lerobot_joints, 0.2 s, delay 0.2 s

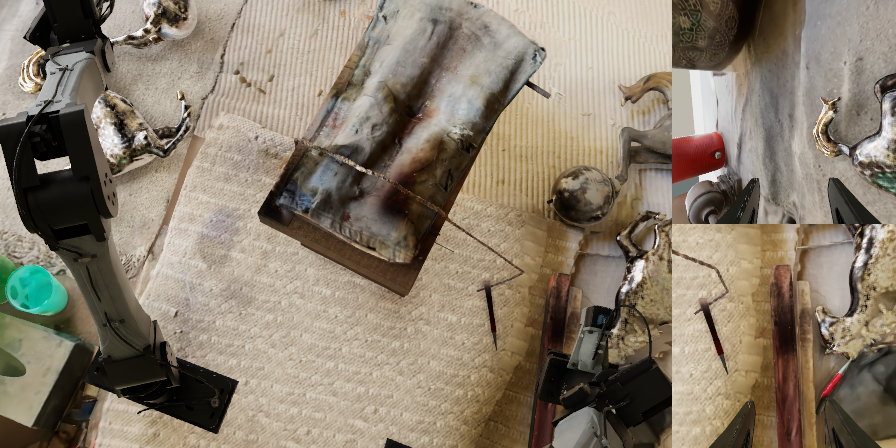R joints -37 81 26 -13 -19 -41, 235 -330 134, 48 5 -88, 12 -99 1, 52. L joints 32 127 87 -4 -28 51, 435 590 197, 28 74 -61, 2 -65 -76, 49. Camera 24 -43 1229, 25 9 -96, 35 -94 0
{"right_j1.pos": -37.3, "right_j2.pos": 80.7, "right_j3.pos": 25.7, "right_j4.pos": -13.3, "right_j5.pos": -19.4, "right_j6.pos": -40.8, "right_grip.pos": 57, "left_j1.pos": 32.5, "left_j2.pos": 127.3, "left_j3.pos": 86.9, "left_j4.pos": -3.6, "left_j5.pos": -28.0, "left_j6.pos": 51.1, "left_grip.pos": 53}

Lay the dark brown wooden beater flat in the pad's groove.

{"right_j1.pos": -37.8, "right_j2.pos": 84.4, "right_j3.pos": 24.9, "right_j4.pos": -9.3, "right_j5.pos": -21.2, "right_j6.pos": -41.9, "right_grip.pos": 57, "left_j1.pos": 32.5, "left_j2.pos": 127.3, "left_j3.pos": 86.9, "left_j4.pos": -3.6, "left_j5.pos": -28.0, "left_j6.pos": 51.1, "left_grip.pos": 55}
